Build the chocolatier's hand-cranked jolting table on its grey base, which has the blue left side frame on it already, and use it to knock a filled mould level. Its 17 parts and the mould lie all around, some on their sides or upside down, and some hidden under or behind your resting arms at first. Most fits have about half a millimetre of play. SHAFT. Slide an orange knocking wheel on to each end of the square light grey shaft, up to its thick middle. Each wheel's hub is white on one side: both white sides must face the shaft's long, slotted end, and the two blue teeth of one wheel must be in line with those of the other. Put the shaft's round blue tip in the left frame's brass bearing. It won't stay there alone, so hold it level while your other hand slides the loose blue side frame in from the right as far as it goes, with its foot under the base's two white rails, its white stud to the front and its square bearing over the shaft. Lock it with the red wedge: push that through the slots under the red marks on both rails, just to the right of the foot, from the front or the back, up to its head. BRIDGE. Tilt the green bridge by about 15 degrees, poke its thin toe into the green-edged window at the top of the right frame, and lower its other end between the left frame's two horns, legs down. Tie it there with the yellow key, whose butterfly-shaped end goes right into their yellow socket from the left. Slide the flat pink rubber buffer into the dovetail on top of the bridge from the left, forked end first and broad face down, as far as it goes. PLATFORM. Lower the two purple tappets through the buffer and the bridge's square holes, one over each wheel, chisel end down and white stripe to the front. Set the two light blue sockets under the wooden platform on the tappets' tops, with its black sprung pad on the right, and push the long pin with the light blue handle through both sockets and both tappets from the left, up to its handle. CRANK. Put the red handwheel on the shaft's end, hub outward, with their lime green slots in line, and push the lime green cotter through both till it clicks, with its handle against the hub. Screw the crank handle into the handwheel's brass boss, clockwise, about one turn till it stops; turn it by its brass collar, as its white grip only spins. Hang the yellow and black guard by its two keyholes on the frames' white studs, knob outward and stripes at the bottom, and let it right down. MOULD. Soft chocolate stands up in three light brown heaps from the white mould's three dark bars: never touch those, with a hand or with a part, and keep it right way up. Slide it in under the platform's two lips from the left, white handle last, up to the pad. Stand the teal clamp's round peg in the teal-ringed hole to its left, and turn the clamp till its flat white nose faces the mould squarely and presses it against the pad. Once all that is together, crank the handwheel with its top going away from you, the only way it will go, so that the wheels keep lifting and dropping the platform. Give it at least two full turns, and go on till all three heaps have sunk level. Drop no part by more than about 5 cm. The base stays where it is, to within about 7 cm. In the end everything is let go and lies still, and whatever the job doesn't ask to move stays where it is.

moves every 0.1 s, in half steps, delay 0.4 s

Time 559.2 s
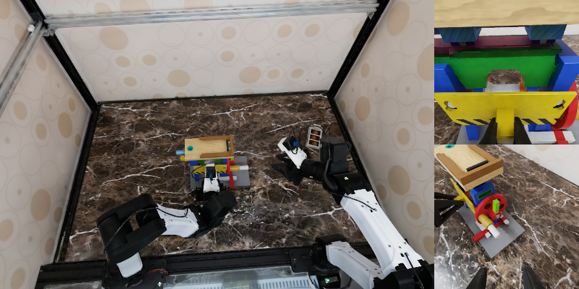C557 R547685351432553551560501580034 L493708351494526596600501506016

L498496498
hold
hold
hold
hold
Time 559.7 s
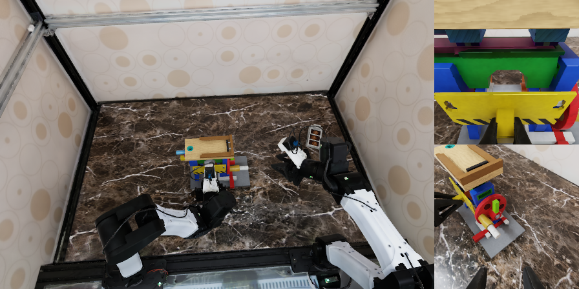C557 R547685351432553551560501580034 L492707351493526596600500507016

L502500500
L504500500
L504500500
L504500500
hold
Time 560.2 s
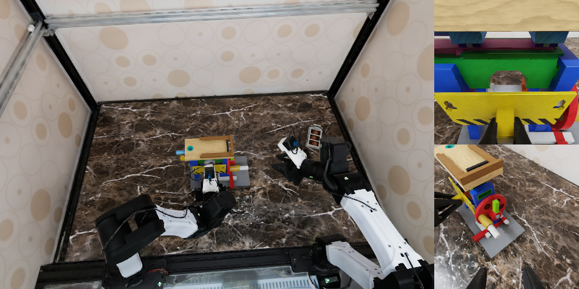C557 R547685351432553551560501580034 L493707351494525597600499507016

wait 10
L500504500
L500504500
L500506500500502502490
L500506500500504504490
L500508500
L500510500
L498512500
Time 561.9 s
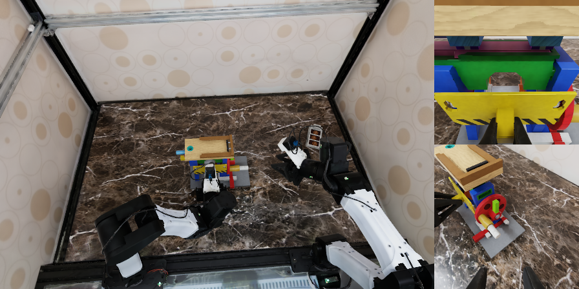C557 R547685351432553551560501580034 L493706351494525597600499507016

L498510500
L498510498
L498510498
L498510498
L498510498
L500508498
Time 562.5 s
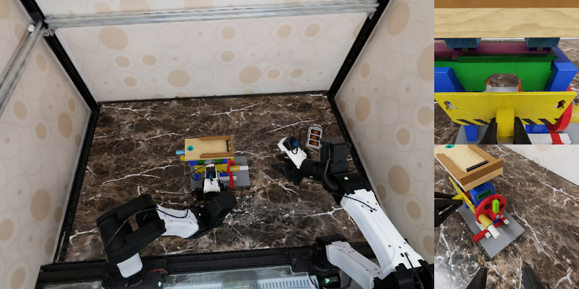C557 R547685351432553551560501580034 L494706351494524597600500506016

L502504500
hold
hold
hold
hold
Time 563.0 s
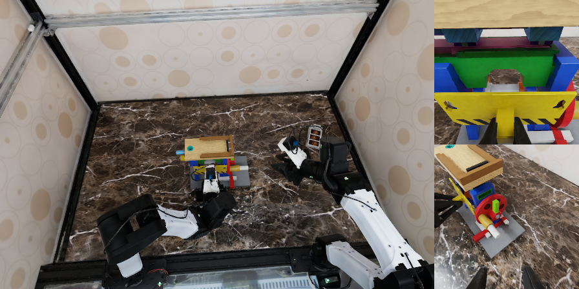C557 R547685351432553551560501580034 L493707351495525597600501505016

hold
L498498500500498498490
L496496502500496498490
L494496502
L494496504
L494494504
L492494505
L492494505
L494492506
L493494508
L493494508
L495494510
L497496510
L497496512
L497496512
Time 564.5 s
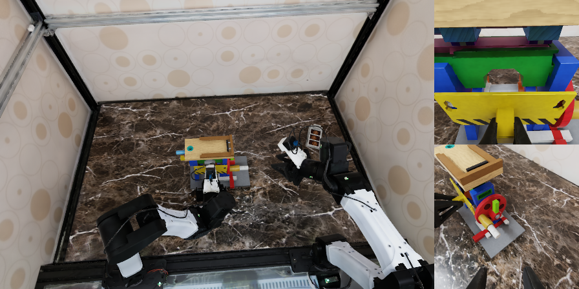C557 R547685351432553551560501580034 L493707351495525597600500505016

L497496512
L497496512
L497496512
L497496510
L497496510
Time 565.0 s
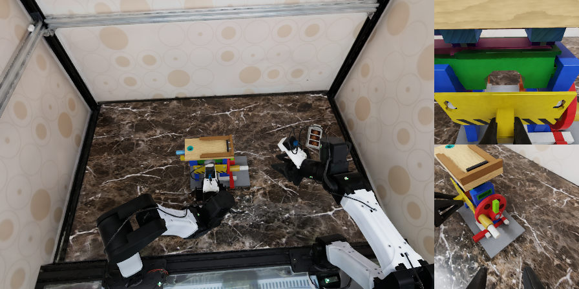C557 R547685351432553551560501580034 L493707351495525597600500505016

L498498506
hold
hold
hold
L504496498
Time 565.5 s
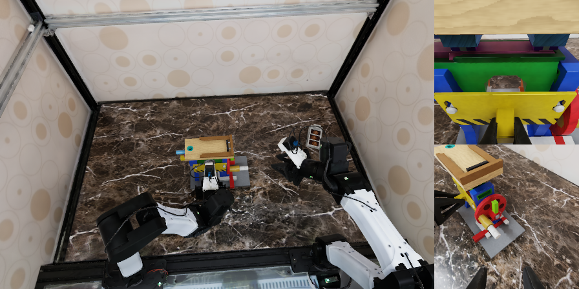C557 R547685351432553551560501580034 L493707353495525597600500506016

L506496496
L506496496
L504498496
L506498496
L506500496
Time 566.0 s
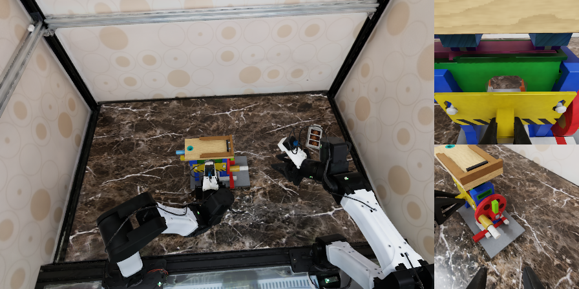C557 R547685351432553551560501580034 L493707353494526596600501506016

L506502496502500498514
L504502496
L504504496
L504502496502500496491
L504502496502500496491
L504504496502500496494
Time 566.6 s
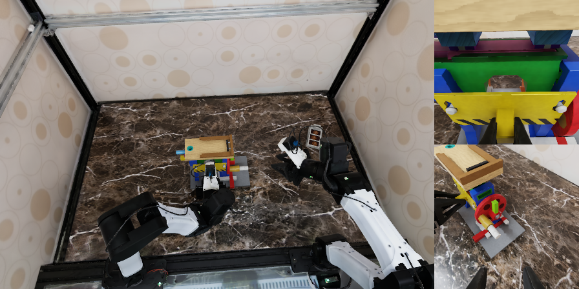C557 R547685351432553551560501580034 L493708353494526596600502506028

L502502496
L502502496
L502500496
L502500496
L502500494
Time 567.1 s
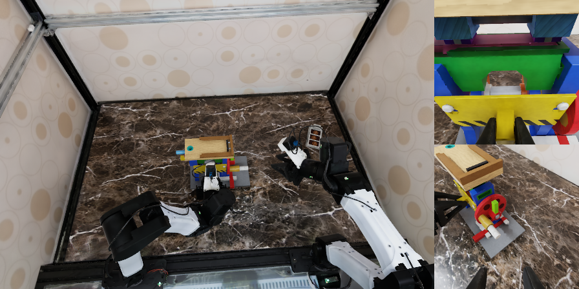C557 R547685351432553551560501580034 L493709353494526596600502506020

L502500494
L500500496
L498500496
L496502496
L496504496
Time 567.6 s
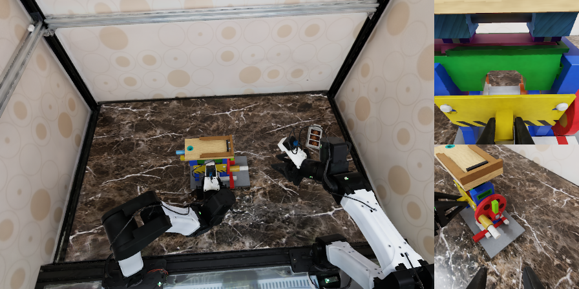C557 R547685351432553551560501580034 L493709353494525597600500506020

L498504496
L498502498
hold
hold
hold
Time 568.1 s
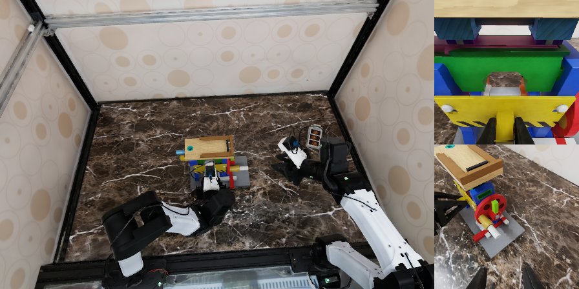C557 R547685351432553551560501580034 L493709353493525597600499507020

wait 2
L500500500500502500511
L500500500500502500511
L503498492500500500507
L505494486
L504490476
L500488472
L496486474
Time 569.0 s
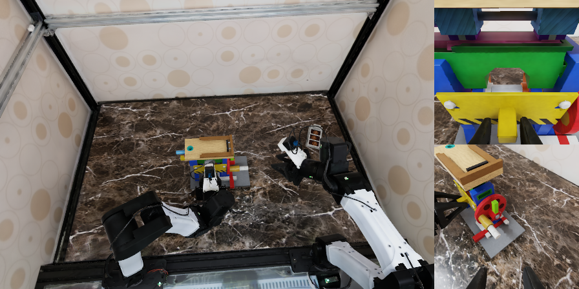C557 R547685351432553551560501580034 L493709353493525597600500507030

L494484477
L491486479
L491488481
L491488481
L491490483
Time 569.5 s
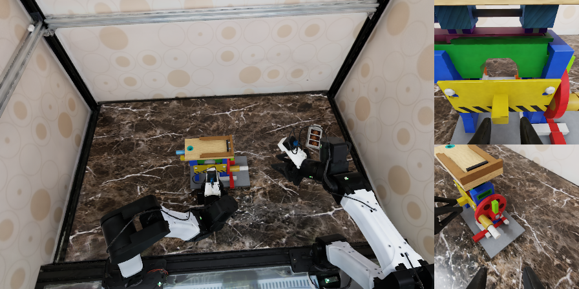C557 R547685351432553551560501580034 L494709348495525597600500505030

L491490487
L490492493
L490492497
L492492497
L492490497
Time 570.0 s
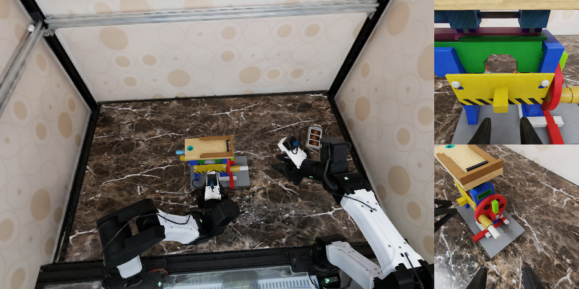C557 R547685351432553551560501580034 L494708345495525597600500506030

L494490498
L494490498
L496496498
L498500500
hold
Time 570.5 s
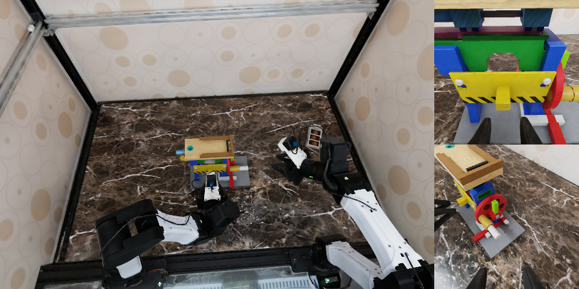C557 R547685351432553551560501580034 L494707345494525597600500506030

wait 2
R512502527490512499500
R526504552480524497500
R554510594465546492500
R574518619453562489500
R593534627447572488512
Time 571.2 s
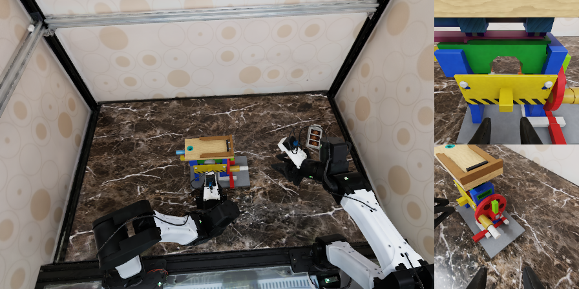C557 R547685351432554551561501580034 L493707344493525597600500507030

R604550620443576488512
R615564604443576486520
R620570595445576484514
R625580581447574484520
R627586569449574482513
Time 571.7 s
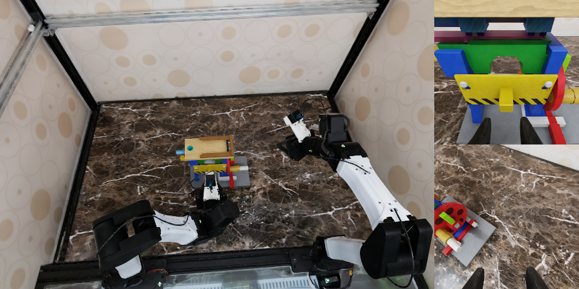C557 R560687375454570555584514553045 L493707344493525597600500507030

R630596555449574482512
R633598545451572481506
R630604531453568481500
R627606519455564481500
R588592502467546486500
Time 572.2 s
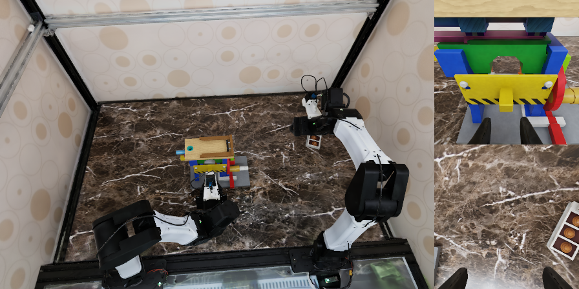C557 R583701396485588545599514506074 L493707344493525597600500507030

R553574494477528488500
R521544483484514493500
R509524489490508495500
R503518490492506497500
R501518490492504497500
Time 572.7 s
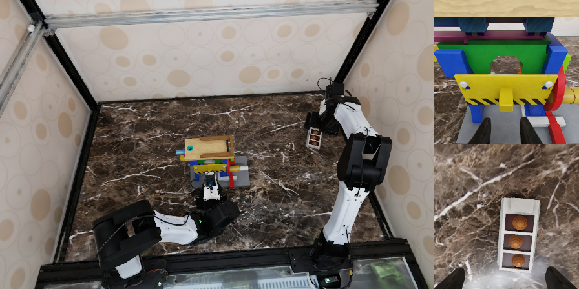C557 R603718403505596527596503471077 L493707344493525597600500507030

R501518490492502497500
R501518490492502497500
R501516490492502497500
R501514492494502498500
R500506494
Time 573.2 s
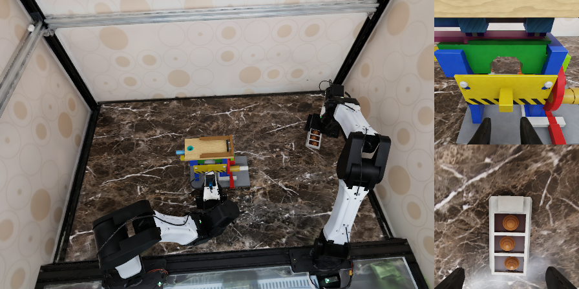C557 R604719403507596526595501468077 L493707344493525597600499507030

hold
hold
hold
hold
R498520504498498502500
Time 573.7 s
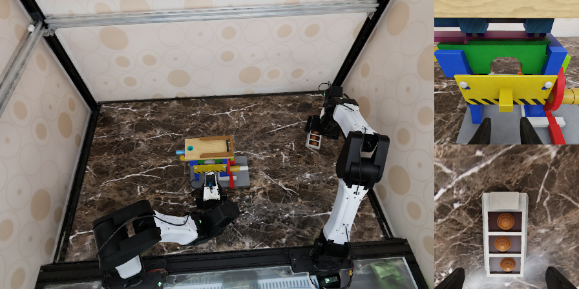C557 R605721402509597523594499467077 L493707344493525597600499507030

R499542510
R501554514
R501554518
R503540516
R503528514
R501522512
R501520510
R502518506
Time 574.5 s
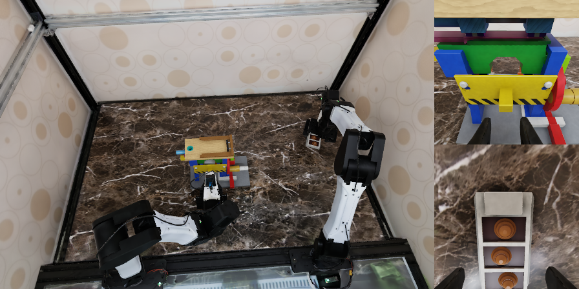C557 R605729403509598520594499467077 L493707344493525597600499507030

R500514504
R500512502
R500510502
R500510502
R500510500
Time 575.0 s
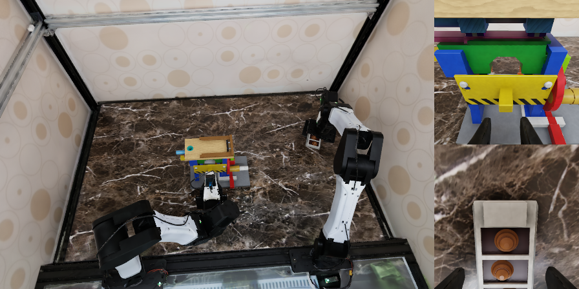C557 R605731404509597521594499467077 L493707344493525597600499507030

R500506500500498500460
R500502502500498500460
R500500502500498500460
R500500502500498500460
R500500502500498500460
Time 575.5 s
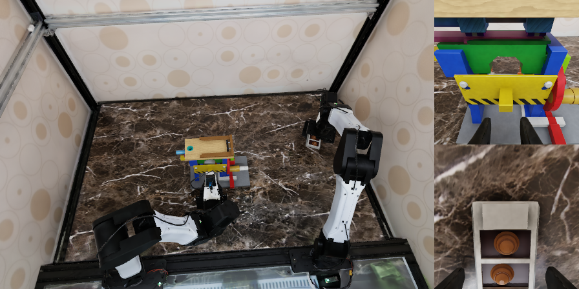C557 R605732404509597521594499467059 L493707344493525597600499507030

R498500502500498500460
R500492502
R500484502
R500468502
R500452500
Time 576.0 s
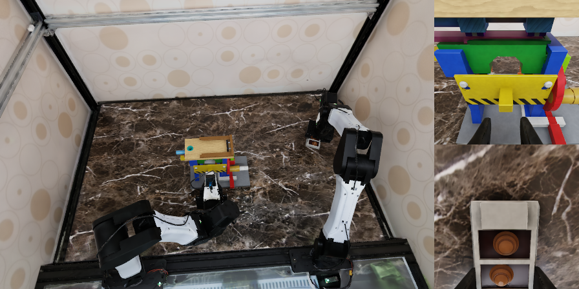C557 R605732404509597522595499468049 L493707344493525597600500507030

R500438502
R500430500
R500440498
R500452496
R500462496
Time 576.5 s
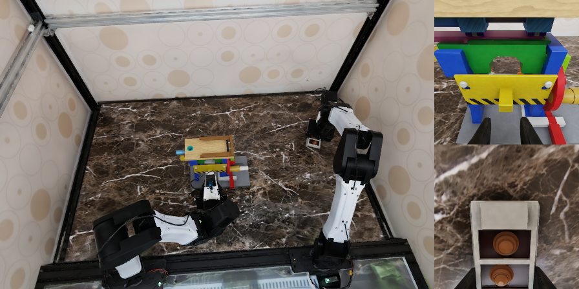C557 R605730404508598521595499468049 L493707344493525597600500507030

R502462500
R502460504506500500490
R502460506508500501490
R502462506508500499490
R500466504506500498490
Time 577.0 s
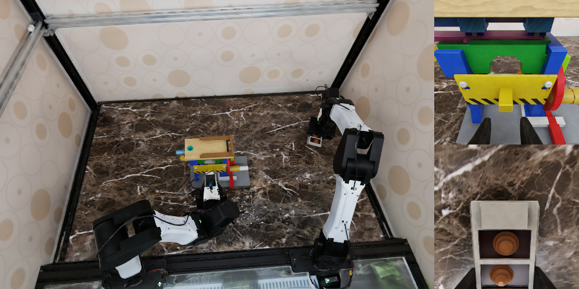C557 R605727404508598518595498468049 L493707344493525597600499507030

R500472504506500498490
R502484504
R502496502
hold
R502504500
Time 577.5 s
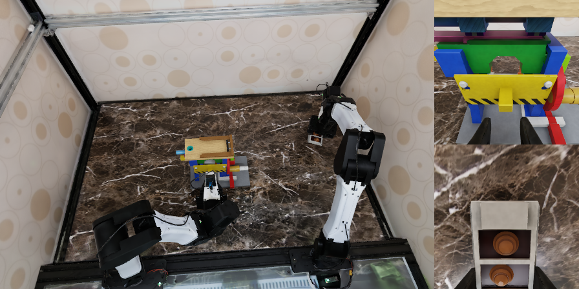C557 R605723404508597521595499468049 L493707344493525597600499507030

R502504500
R500504500
R500504500
hold
R500504500
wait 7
L502500496494506502500
R500504498 L503502492488512501500
R476488492500494500490 L502506478472524502500
R453474485500488502490 L500504466460532503500
R414448470500478502490 L493506451440536492500
R383418460502468500490 L484520439423536483500
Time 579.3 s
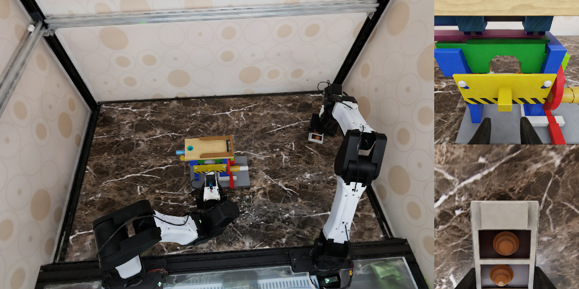C557 R605722405508597522595499468049 L494708344495527596600500505030

R368404445502462500490 L482524445414522468500
R369406431502458502490 L488518449411508456500
R380420413498460502490 L495502454413494448500
R387430402494460502490 L498486450416486442500
R393434392494458502490 L496470444418482440500
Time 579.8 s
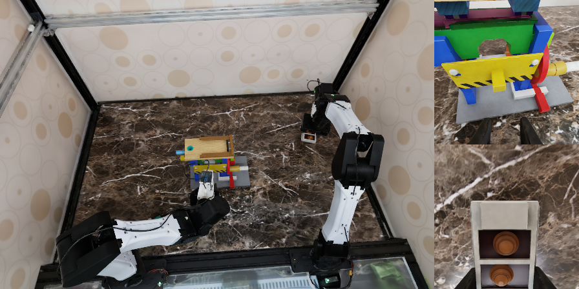C557 R589713401505597525598499482049 L492707338517554582599491486030

R396436386494458502490 L494458441422478440500
R406438375494456502490 L494444435422476442510
R413440370494456502490 L493434429422474442510
R424448360494454502490 L491418421416470440515
R432454353494454500490 L488406411412468438510
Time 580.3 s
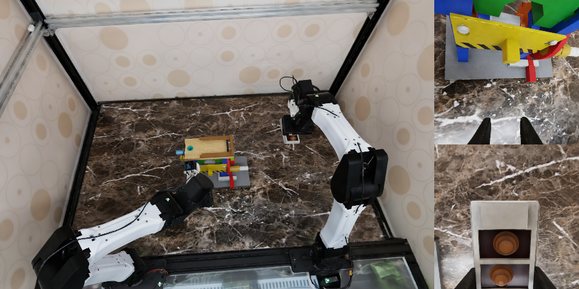C557 R563695383496596528599501513049 L490704332536580549588454511032

R432472349492452501490 L489392401408466435516
R430488349488450503490 L488382391406466433511
R424516354488452501490 L488372387402468433516
R420538360488454499490 L488364385400470435511
R404546379492452497490 L483394431400470445514
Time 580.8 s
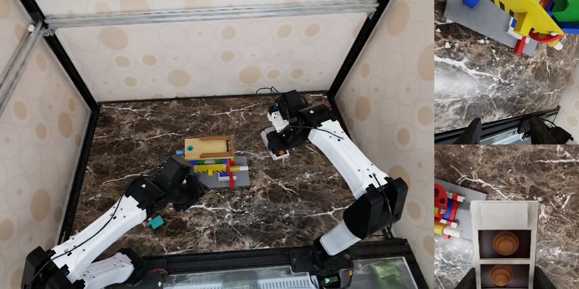C557 R547684360487595528592501540049 L487691323556580524565441548053

R392540404496450502490 L478428472399470455509
R369524455500446506490 L466492528410474470505
R352520490500440506490 L462536561421480480500
R341524503500432504490 L451560573437484482500
R338522497503422508490 L445560576451484481500
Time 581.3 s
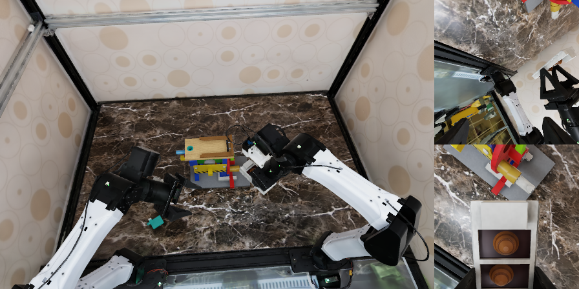C557 R530689332479597516570503571049 L482671313578562504528458586077

R376516491506426506490 L477532542473490480500
R412514494508432503490 L513512513487496483500
R448502494510450501490 L529486492497500486500
R465494488510462501490 L523480490499498488500
R477494484506474500490 L513474493497496492500
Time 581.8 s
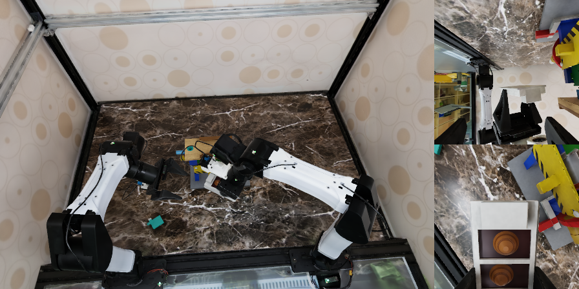C557 R502694330474596506536504593049 L471689331583555490511500599077

R483498489502484500490 L509474491497496492500
R490502497500492500490 L507474488495496492500
R492504499 L507474488495496492500
R492504499 L505478488494496494500
R492504499 L503486488492498495500
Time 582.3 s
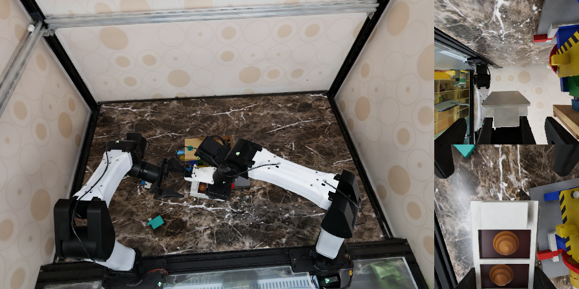C557 R496694329471596505515499599049 L474690331584553490513498599077

R492504499 L501494490492498497500
R494504498 L500498494
R496502496
R498500496
hold
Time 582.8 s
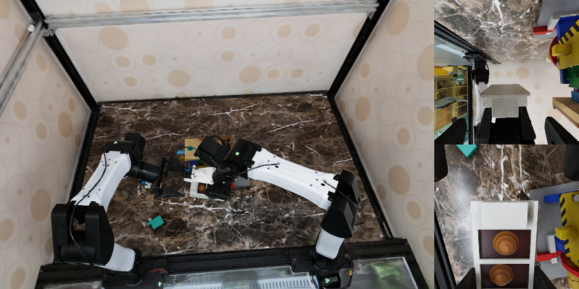C557 R495694329471596505513498599049 L475687330586550491511499599077

hold
hold
hold
hold
hold
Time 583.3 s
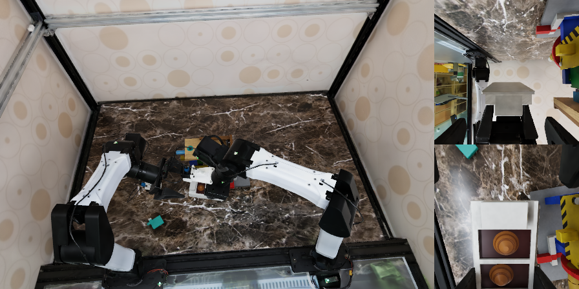C557 R495694329471596505513499599049 L475687330586550490511501599077

hold
L512504501502502506500
L522506502501502512500
L522506504503502512500
L509506509505500510500
L497506512507498509500
L495506512508498507500
L495504510508498507500
L503508508508500505500
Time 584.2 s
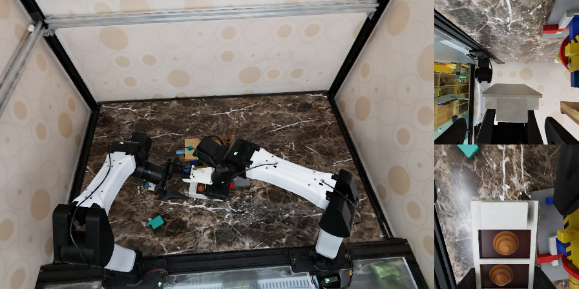C557 R495694329471596504513499599049 L478687328585552487513503599077

L510512507506500504500
L514514503
L512514501
L512510503
L512510503
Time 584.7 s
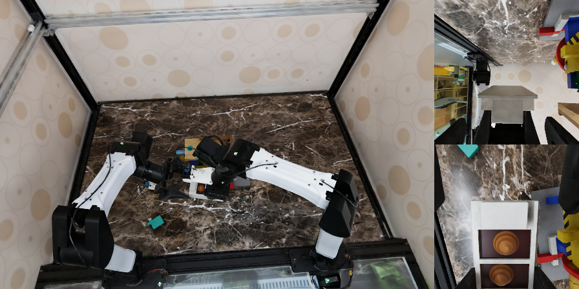C557 R495694329471596504513499599049 L479687329584553489512501599077

L512508503
L510508503
L508506505
L506506502
L504504502
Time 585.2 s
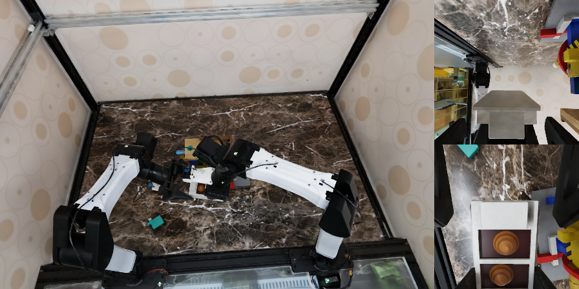C557 R495694329471596504513499599049 L481690329583554488512502599077

hold
hold
hold
hold
L500502500504500500460
